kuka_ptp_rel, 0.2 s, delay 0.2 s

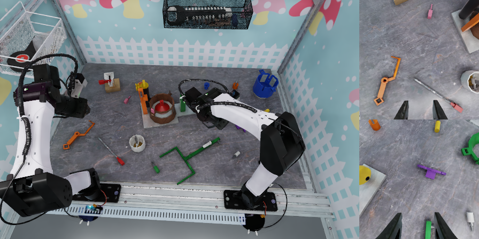R joints 42 93 73 -68 44 90, 294 -196 149, 47 -50 -73, -74 -67 -1, 37. L joints 16 62 70 -72 12 21, 238 337 229, 48 -7 -87, -14 -99 1, 27. Camera -198 -32 845, 56 2 -83, 5 -100 1

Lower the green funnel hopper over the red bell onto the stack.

R: PTP_REL {A1 -3.33, A2 -0.48, A3 -2.46, A4 -0.14, A5 -0.09, A6 2.95}
R: GRIP(37.6)
L: GRIP(28.2)
